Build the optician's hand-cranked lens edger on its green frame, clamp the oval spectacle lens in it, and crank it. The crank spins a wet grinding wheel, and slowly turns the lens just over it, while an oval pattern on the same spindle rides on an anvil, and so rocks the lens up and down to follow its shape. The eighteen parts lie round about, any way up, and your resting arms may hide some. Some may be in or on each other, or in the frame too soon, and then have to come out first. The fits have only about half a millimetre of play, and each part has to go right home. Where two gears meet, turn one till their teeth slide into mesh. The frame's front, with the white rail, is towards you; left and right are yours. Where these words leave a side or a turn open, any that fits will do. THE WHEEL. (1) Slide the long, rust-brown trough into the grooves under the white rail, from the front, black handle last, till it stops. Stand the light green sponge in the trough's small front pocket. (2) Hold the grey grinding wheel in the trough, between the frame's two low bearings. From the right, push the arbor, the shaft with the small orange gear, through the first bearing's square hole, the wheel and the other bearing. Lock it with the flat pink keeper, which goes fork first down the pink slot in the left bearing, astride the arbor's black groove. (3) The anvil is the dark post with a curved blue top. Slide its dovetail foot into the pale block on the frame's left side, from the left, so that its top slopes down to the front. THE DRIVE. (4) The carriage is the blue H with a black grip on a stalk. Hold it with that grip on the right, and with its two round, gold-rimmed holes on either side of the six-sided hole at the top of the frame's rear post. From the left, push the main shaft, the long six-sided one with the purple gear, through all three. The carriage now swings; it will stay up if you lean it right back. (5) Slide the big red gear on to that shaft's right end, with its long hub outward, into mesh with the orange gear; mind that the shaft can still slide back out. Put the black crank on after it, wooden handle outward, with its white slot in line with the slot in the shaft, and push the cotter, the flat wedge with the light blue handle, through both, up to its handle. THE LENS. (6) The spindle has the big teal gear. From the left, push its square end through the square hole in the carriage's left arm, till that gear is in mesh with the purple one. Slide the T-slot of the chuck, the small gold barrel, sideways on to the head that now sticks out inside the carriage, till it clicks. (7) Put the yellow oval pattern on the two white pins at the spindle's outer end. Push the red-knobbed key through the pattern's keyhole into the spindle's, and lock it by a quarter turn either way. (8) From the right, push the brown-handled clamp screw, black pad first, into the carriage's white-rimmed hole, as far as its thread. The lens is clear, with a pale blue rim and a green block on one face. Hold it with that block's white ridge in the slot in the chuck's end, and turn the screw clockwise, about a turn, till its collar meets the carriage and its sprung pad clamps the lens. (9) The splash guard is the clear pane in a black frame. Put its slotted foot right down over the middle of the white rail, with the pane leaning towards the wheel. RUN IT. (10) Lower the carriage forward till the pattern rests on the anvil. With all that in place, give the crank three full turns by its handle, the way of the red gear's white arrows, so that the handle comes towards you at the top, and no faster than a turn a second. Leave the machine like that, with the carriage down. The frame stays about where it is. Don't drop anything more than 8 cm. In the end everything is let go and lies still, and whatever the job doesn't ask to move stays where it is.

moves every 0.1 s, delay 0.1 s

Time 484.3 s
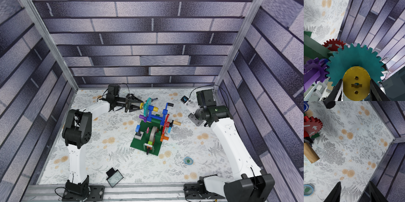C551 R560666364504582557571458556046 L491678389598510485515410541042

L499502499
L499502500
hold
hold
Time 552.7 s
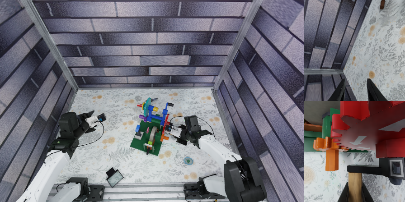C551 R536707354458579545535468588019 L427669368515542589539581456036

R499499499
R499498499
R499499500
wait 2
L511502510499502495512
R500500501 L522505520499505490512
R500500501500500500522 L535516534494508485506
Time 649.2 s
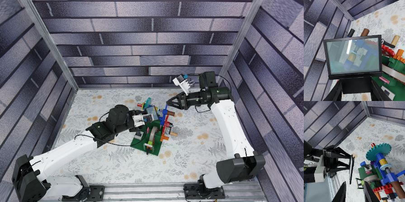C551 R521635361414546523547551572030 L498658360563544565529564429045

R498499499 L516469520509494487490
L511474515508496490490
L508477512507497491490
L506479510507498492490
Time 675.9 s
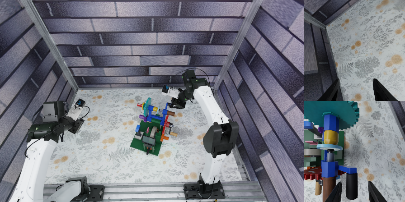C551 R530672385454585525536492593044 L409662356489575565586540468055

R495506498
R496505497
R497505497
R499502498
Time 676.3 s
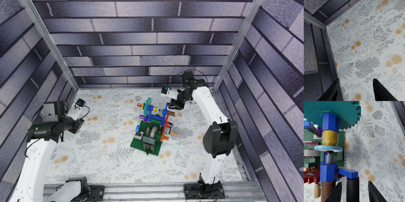C551 R529674385454586524535493593044 L409662356489575565586540468055

R499498498
R499498498
R499498498
R499498498
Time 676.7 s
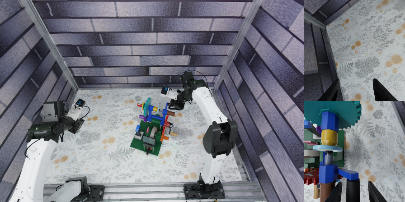C551 R529675385455586524535492593044 L409662356489575565586540468055

R499497497
R500496498
R500496499
R501498500
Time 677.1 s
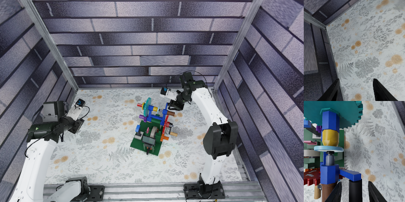C551 R529674384456586526536491593044 L409662356489575565586540468055

hold
hold
hold
R500501500499500500460
R500501500499500500460
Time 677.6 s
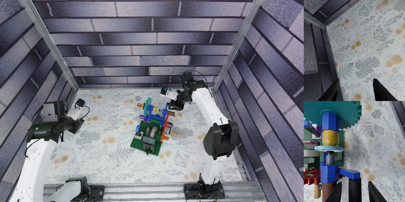C551 R529674385456586526536490593024 L409662356489575565586540468055

R499501500499500500477
R500501500499500500484
R500501500499500500484
R499501500499500500484
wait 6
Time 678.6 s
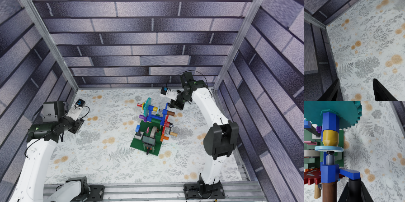C551 R529673384456586526536491593018 L409662356489575565586540468055

R498495492499501500490
R497490483499502499490
R492485470
R488480458499503500490
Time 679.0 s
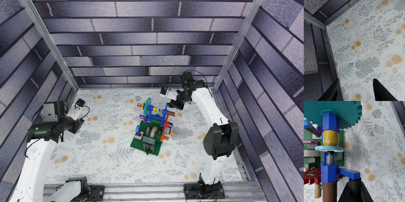C551 R529672383457586527537490592018 L409662356489575565586540468055

R490484462499503501490
R488489461498503501490
R488494464500503501490
R487499461501503501490
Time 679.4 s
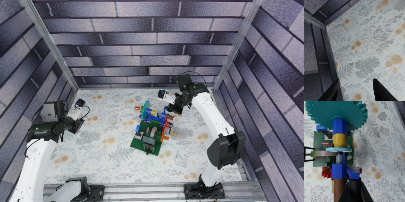C551 R524667371457586526537490592018 L409662356489575565586540468055

R485503459502504501490
R486509463503504501490
R487513469504505501490
R494508486506505501490
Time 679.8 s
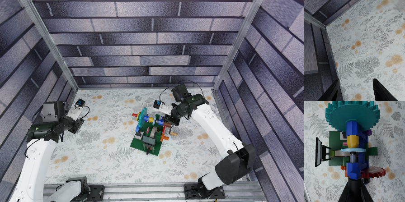C551 R518670353456587522535495593018 L409662356489575565586540468055

R495508492507505501490
R495508495508504502490
R495509494508504501490
R497507497508503502490
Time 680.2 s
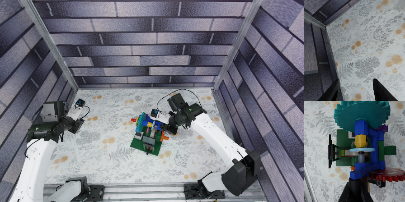C551 R516676346456587521535496593018 L409662356489575565586540468055

R498504500508503501490
R499503501508503502490
R499501502508503502490
R500499504507503502490
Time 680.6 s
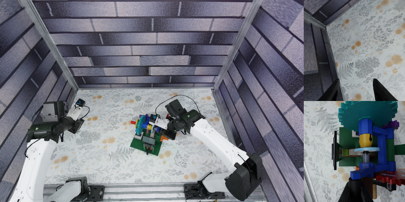C551 R515679343457588521535495593018 L409662356489575565586540468055

R501498505507503501490
R501498504506502501490
R502500502506502501490
R502501501505502501490
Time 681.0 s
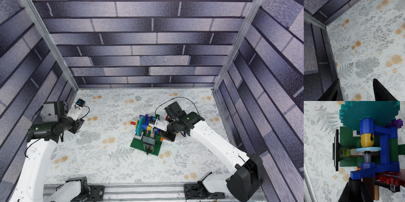C551 R514681342457588522535494593018 L409662356489575565586540468055

R502500501505502501490
R502497503505502501490
R503496504506502501490
R503496504506502501490
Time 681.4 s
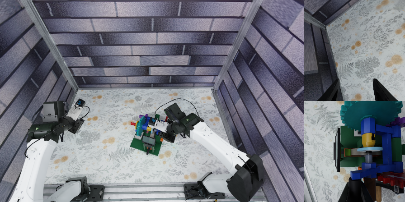C551 R514682341457588521535495593018 L409662356489575565586540468055

R503496504506502501490
R503495504505502501490
R503495504505502501490
R502495504503501501490
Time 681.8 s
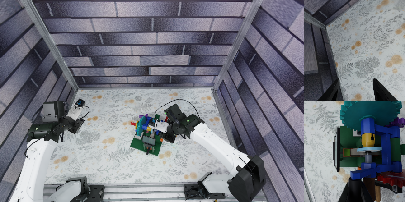C551 R514681342457587524536492593018 L409662356489575565586540468055

R501498502
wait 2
R499500500
R499502499501501500490
R499504498
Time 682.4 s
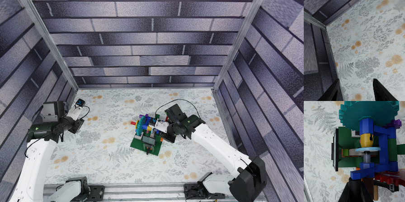C551 R515681342457586526536490593018 L409662356489575565586540468055

R499506498
R499506498
R499506498
R498506498
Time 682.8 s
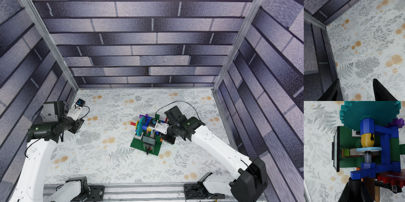C551 R514683341457586526535489593018 L409662356489575565586540468055

R499506498
R499507498
R499507499
R499508497
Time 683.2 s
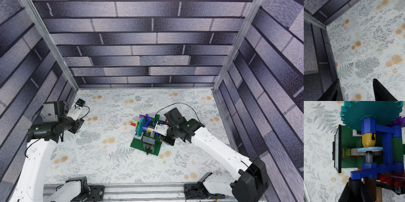C551 R514685340456586527536489593018 L409662356489575565586540468055

R499510496498501500490
R500508497
R500507498
R500506498497501499490
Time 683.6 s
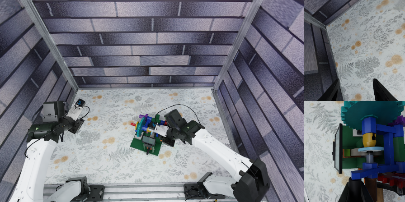C551 R514685340456585528536488593018 L409662356489575565586540468055

R500506498497501499490
R499506498497501499490
R500506498497501499490
R500506498497501499490
R500506498497501499490
R500506498
R500506498
R500505498
R500505498
R500500500500500500490
hold
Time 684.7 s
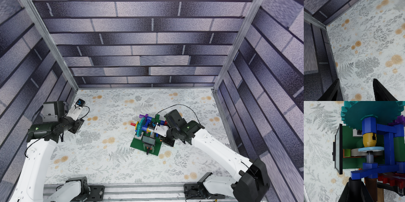C551 R514685340456585528537489592018 L409662356489575565586540468055

R501499500
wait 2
R500499500500500500522
R500500499500500500522
R500499499500499500518
R500498499
R500497500502497500500
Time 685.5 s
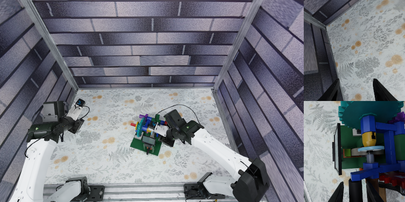C551 R514686340457586527539491592038 L409662356489575565586540468055

R500497500502497500500
R500497500502497500500
R500497500
R507488494500497500500
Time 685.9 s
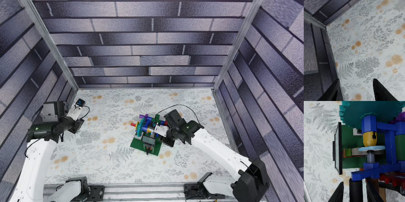C551 R514686339457586527537490592038 L409662356489575565586540468055

R514478488499497499500
R521468494503492507508
R525460505509487516508
R535480520512488519500
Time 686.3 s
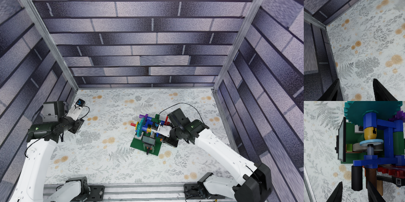C551 R521680339453584528535489593046 L409662356489575565586540468055

R537502527514489519500
R531528523510491515500
R524538519508492512500
R514533516507493510500
